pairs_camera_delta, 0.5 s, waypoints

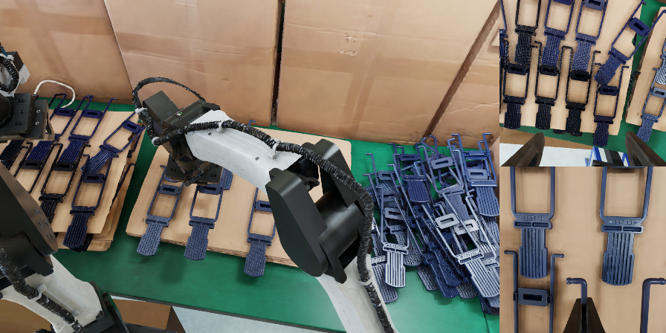R -102 17 797, -1 27 96, 99 14 -3, 5. L -387 -54 664, -1 30 95, 100 -6 3, 76. Camera 728, 0 -60 -80

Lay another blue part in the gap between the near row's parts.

R: position x=+15 y=+15 z=+31 rotation rx=+0.8 ry=+5.1 rz=+0.2 grip=-5 | L: position x=+0 y=+0 z=+1 rotation rx=-0.5 ry=-0.2 rz=+0.2 grip=+1
